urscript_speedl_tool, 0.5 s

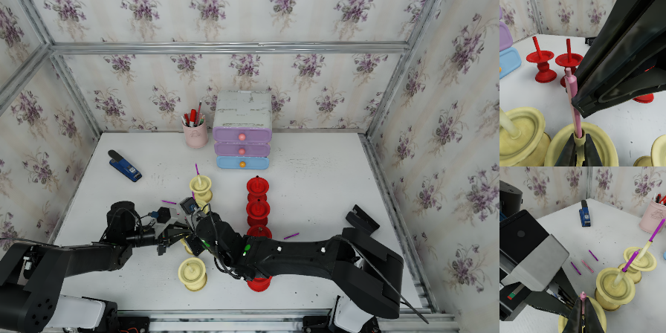R -158 694 374, -67 38 64, 69 0 72, 4. L -171 757 379, 93 25 26, 27 -1 -96, 9. Camera 861, 1 77 63, 100 -1 0

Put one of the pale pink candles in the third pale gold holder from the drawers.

speedl(in_tool([0.003, 0.000, 0.003, 0.00, 0.02, -0.02]), a=5) # right
rq_move(254) # right
speedl(in_tool([0.000, 0.000, 0.000, 0.00, 0.00, 0.00]), a=5) # left
rq_move(244) # left
